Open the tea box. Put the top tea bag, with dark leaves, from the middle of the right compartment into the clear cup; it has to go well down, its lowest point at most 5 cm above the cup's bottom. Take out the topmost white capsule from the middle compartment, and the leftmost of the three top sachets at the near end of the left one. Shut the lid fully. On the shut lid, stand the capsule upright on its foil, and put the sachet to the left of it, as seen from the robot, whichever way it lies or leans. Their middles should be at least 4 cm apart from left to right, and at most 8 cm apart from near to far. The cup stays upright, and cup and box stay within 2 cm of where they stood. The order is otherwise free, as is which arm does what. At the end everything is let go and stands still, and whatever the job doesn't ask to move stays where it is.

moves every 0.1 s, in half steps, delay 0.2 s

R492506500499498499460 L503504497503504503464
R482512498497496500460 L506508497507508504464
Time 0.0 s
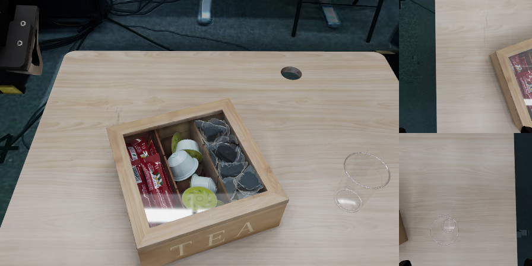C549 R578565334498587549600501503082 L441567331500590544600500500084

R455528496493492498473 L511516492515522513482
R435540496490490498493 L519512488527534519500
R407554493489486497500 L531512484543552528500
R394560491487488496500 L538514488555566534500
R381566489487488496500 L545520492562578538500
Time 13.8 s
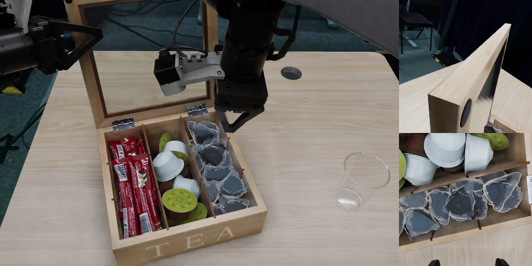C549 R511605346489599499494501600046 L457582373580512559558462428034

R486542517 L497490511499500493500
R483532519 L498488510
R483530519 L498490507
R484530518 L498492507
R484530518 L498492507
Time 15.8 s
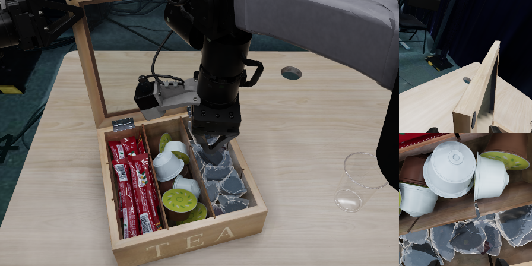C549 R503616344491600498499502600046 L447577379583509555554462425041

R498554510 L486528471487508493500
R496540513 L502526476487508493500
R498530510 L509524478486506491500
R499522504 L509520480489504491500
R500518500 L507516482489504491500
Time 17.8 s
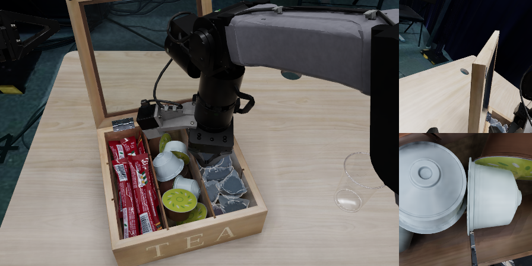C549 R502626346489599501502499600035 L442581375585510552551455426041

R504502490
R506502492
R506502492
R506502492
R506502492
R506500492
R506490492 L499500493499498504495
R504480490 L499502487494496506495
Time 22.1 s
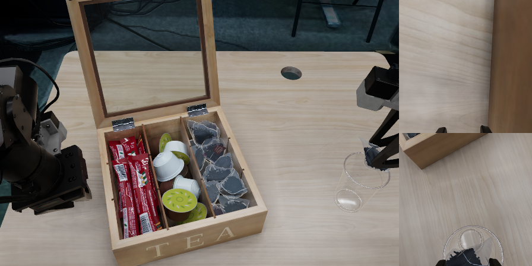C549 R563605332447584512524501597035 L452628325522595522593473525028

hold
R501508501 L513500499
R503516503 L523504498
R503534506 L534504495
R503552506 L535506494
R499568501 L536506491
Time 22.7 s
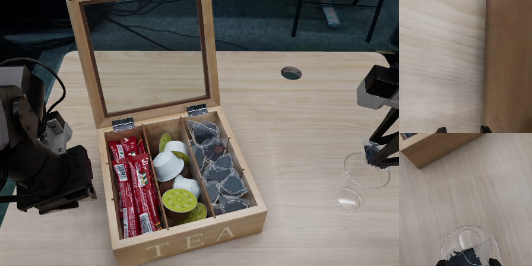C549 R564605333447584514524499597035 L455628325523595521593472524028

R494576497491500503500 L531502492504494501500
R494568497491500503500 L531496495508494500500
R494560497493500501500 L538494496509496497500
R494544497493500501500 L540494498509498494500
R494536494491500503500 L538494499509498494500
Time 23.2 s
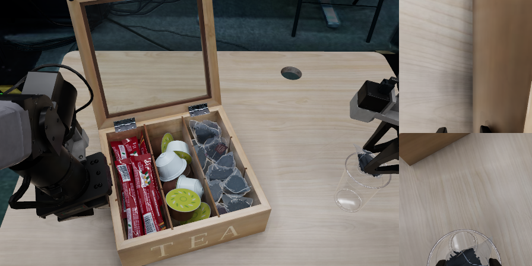C549 R564612334448584515524497597035 L461630322519596518594476526028

R494530491489500503500 L528492503510498493500
R493530487489500503500 L520492506510500493500
R495530486487500504514 L510484507510500493500
R495528486487500504506 L504476507510502493500
R495524486489500503500 L497452503510502493500
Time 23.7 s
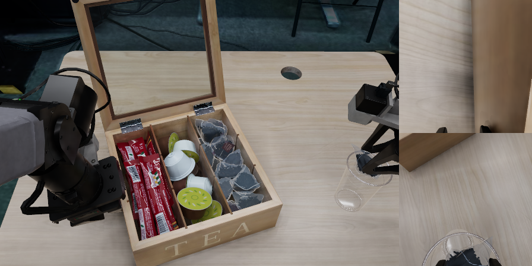C549 R564614335448584516524497597043 L464630321519597518593477527028

R496516490493500501500 L489430500509502494500
R496516487492500500500 L494406500507502496500
R496514484490500501500 L500396494
R497514483489500500500 L516418488496502510500
R497514483489500500500 L526442481488500522500
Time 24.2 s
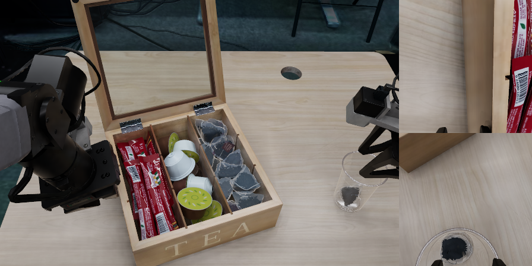C549 R564615335447583516524496597041 L464618324520595524593474527028

R497514483489500500500 L541466482481494544500
R497514483489500500500 L538482488475486560500
R497514483489500500500 L528490495476478567500
R497514483489500500500 L513488496480474569500
R497514483489500500500 L492490494488474559500
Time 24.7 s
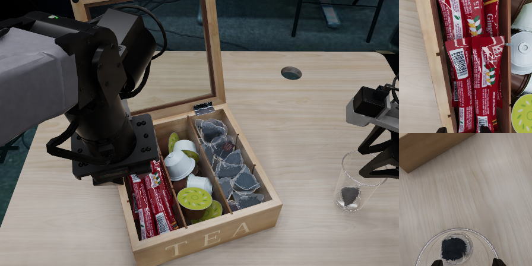C549 R564615335447583516524496597041 L478610324500599514598496522028

R497514483489500500500 L482492490491478551500
R497514483489500500500 L469502485494482537500
R497514483489500500500 L466510485495488527500
R497514483489500500500 L469506488497492517500
R497514483489500500500 L472504488497496514500
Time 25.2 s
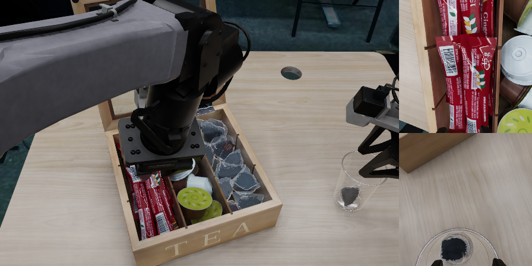C549 R564615335447583516524496597041 L482611325477597508593520530028

R497514483489500500500 L473504487496496513500
R497514483489500500500 L473504487494498514500
R497514483490500498500 L473504487494498514500
R499514482490500498500 L473504487494498514500
R499514482487500498500 L476504487494498511500
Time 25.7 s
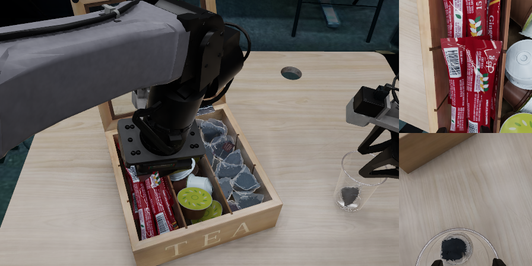C549 R563615335447583516524496597041 L481611325475597509593521532028

R499514482487500498500 L482504487494498508500
R499512482487500498500 L489502491497498506500
R499512482487500498500 L493502496
R499512482487500498500
R499512482487500498500
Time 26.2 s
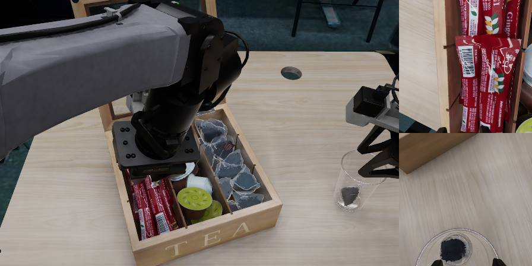C549 R563615336446583517524496597041 L479611324470595507591526532028

R499512482487500498500
R499514482487500498500
R499504482487500498495 L500508500
R499494484487500498495 L497518500
R499478487489500497495 L497532503
R499456493493500498495 L501542507
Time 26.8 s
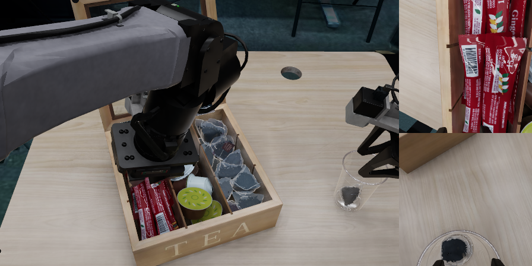C549 R563617334447583513524499597036 L477613322468595504590529531028

R500424500499500499495 L508546517507500493500
R500402503501502499495 L512548524510500493500
R499408499 L514548529511500492500
R497420491 L515548527511500492500
R496442487 L514546526511500492500
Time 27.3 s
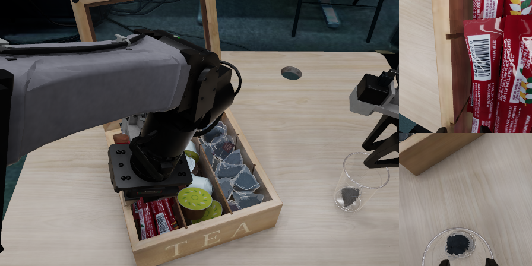C549 R564608336447584513524500597029 L476620320467594502590531530028

R496456487 L512554524510500490500
R496464490 L515552527510498490500
R497466494 L517552526510498490500
R499466496 L517552526507498490500
R499466499506500497500 L517552526507498490500
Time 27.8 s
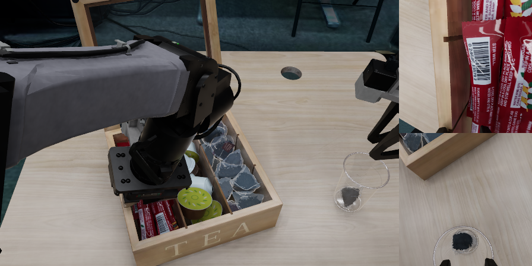C549 R563605334446584510524504597029 L475620320466594503590531531028

R499470499506500497500 L517552526507498490500
R499478499 L517552526507498490500
R500490497 L517552526507498490500
L517552526507498490500
L517552526507498490500
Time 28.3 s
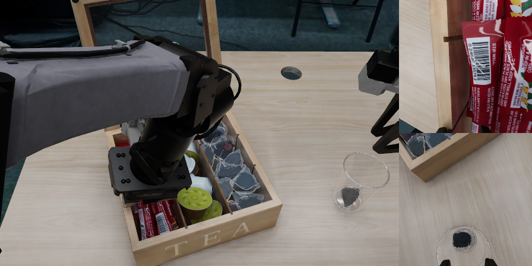C549 R563600334447584512524501597029 L475620320466594503590531531028

R503502503 L517552526507498490500
R501502504 L517552526507498490500
R501502504 L517552526507498490500
R501502504 L517552526507498490500
R501502504 L517552526507498490500
L517552526507498490500
L517552526507498490500
L517552526507498490500
L517552526507498490500
L517552526507498490500
L517552526507498490500
L517552526507498490500
L517552526507498490500
L517552526507498490500
L517552526507498490500
L517552526507498490500
L517542526507498490500
L518532524507498490500
L519510523507498490500
L518490519506498492500
L521482524507498490500
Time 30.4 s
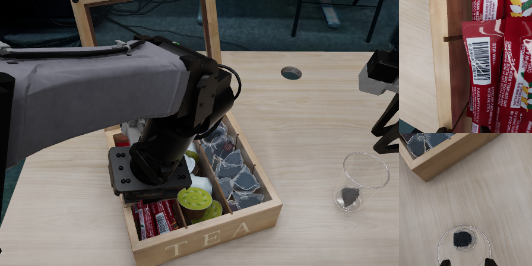C549 R563601334447584512524501597029 L475620320466594503590531531028

L525476529507498490500
L524478527507498490500
L517484517504498493500
L511496509
L510504507
L510508507
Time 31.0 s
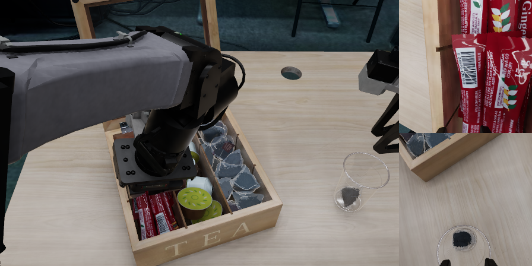C549 R563601334447584512524501597029 L477619323468595506590529532028

L510514507502500493500
L510512507503500494500
L510510510503500494500
L514506514504500493500
L515506516506500492500
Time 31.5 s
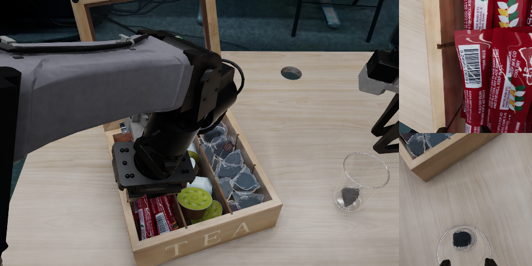C549 R563601334447584512524501597029 L477620322467594504590530531028

L515504516506500492500
L515504516506500492500
L512504513504500493500
L510502510503500494500
L508502506
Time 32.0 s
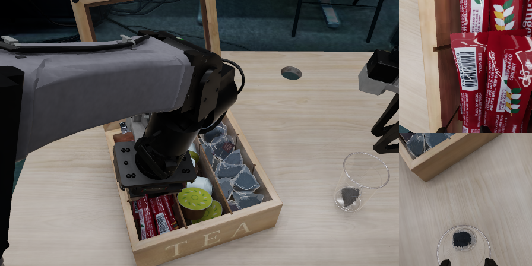C549 R563601334447584512524501597029 L477620323468595506590529532028

L506500503
hold
hold
hold
hold
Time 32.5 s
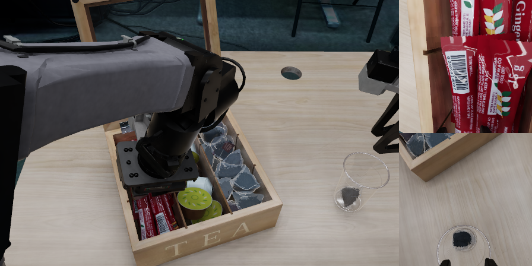C549 R563601334447584512524501597029 L478621323470595506591527532028

L496504501
L492510500
L492522500
L493534496
L496538496
L497538497
L497534497
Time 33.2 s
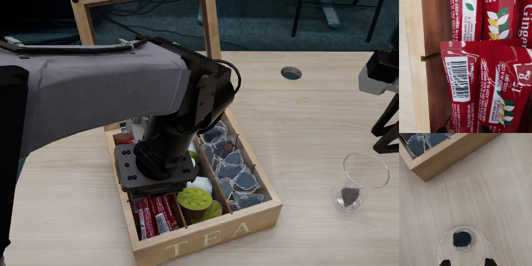C549 R563601334447584512524501597029 L478623324470595507591526534028

L497532494
L497528494
L497526494
L497526494
L497526494
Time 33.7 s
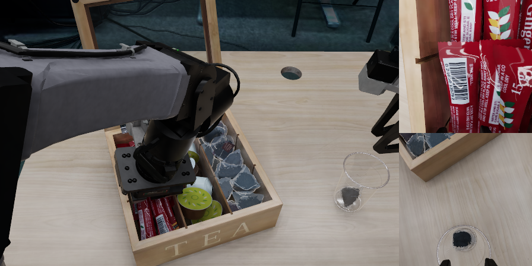C549 R563601334447584512524501597029 L477624324470595507591526534028

L497526494
L497526494
L494530494
L493534493
L492538491
L490542493
L492540491
L492540491
L493540493
L499532496
L500520494
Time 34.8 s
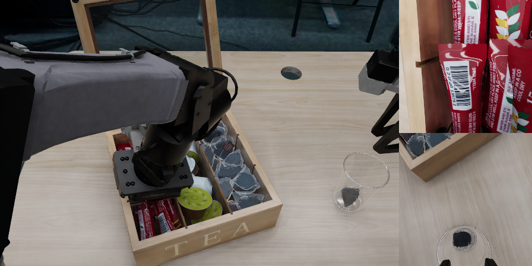C549 R563601334447584512524501597029 L476627324469595507590527534027

L500518494
L499518493
L499516493
L499516493497502500495
L499516493497502500495
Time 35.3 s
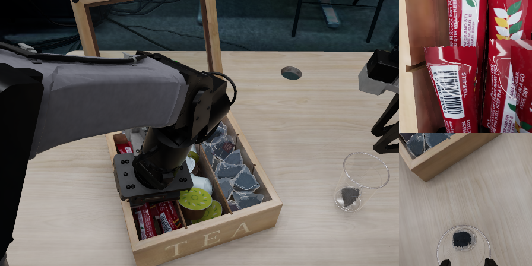C549 R563601334447584512524501597029 L476627324469595507590527533026

L500516494497502500494
L500514494497502500494
L500514494496502499495
L500514494497502500495
L500504494497502500507
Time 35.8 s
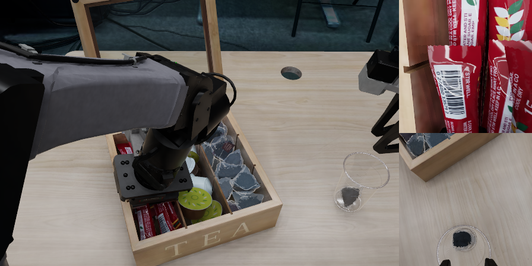C549 R563601334447584512524501597029 L476627324470595507590526534022

L500492494
L501466496
L504440499
R492500500500498500531 L503408497
R482498501500494500531 L497384491
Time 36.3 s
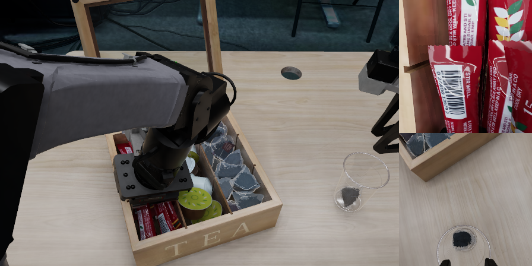C549 R563601334447584512524501597029 L477626324470595507591526534022

R456498503500488497516 L472392477493502498500
R435498504502484493500 L448406464490502496500
R406498510502478490500 L412432449489500488500
R389496515504474487500 L392452443488502481500
R377492519505472485500 L387476440488506476500
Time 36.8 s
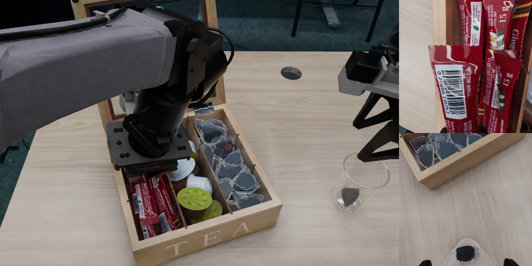C549 R553601334448585505513502599059 L474611326475597507591520536022

R371496525505472485500 L392494437486510474500
R369500526503474483500 L429526449488516479500
R369502526503474483500 L457552464493518481500
R368500524503474483500 L489572483499518487500
R369500523505472482500 L504576501507516490500
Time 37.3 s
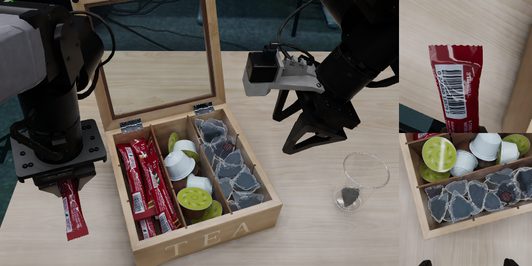C549 R523599336455589494487500599059 L451614317488599497591512540022

R379500516502474482500 L507554516514512495500
R392504507499474482500 L507538521516508496500
R421514499496480482500 L505516523513506496500
R442522495496484482500 L505504517509504497500
R475544491495490483500 L504500510506502497500
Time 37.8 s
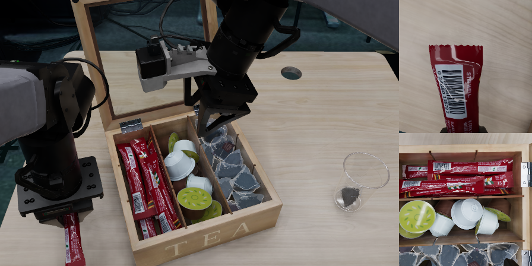C549 R493598342462592490465496594059 L451626315492600498593508535022

R494562491495494486500 L504498504
R509562494495498489500 L503498503
R509560497497500491500
R504542504
R503528506
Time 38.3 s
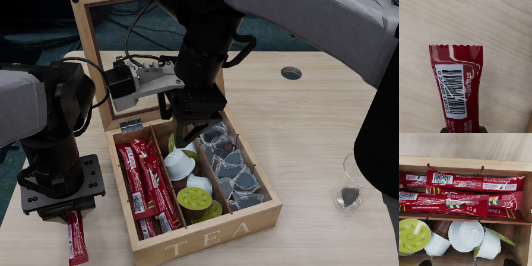C549 R489606340469594485461502592059 L452627317493600500594507535022

R500516506
R503514503
R504514501
R504516501
R504512501
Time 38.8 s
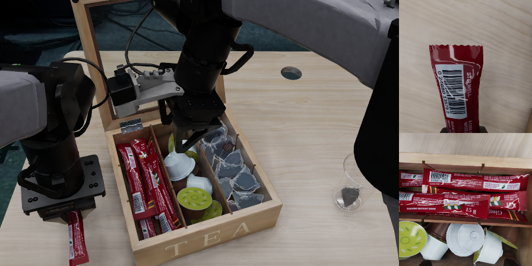C549 R489607341469594485461502592059 L452627317493600500594507534022

R503506500
hold
hold
hold
hold
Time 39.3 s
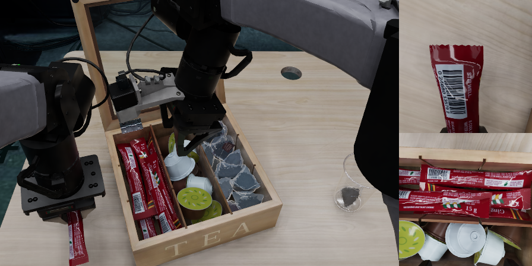C549 R490609341470594486461502592059 L452626317493600501594506534022

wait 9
R499506499 L499510499
R497514497 L497520500
R494532494501504501500 L496540501
R490544496503506503500 L496554507
R490550501504506504500 L496554510
